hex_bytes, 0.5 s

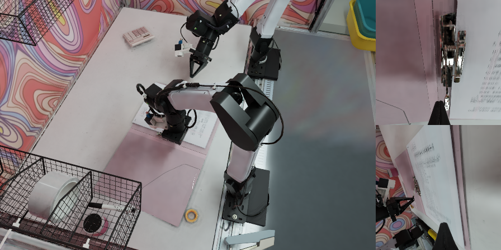R 14 726 660, -41 66 -64, 37 76 54, 0. L -35 765 395, 5 100 -3, 40 1 92, 0. Camera 810, 0 86 51, 100 0 0

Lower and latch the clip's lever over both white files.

800800800800800800FFF7FC80A7F97EE7F6807FFF
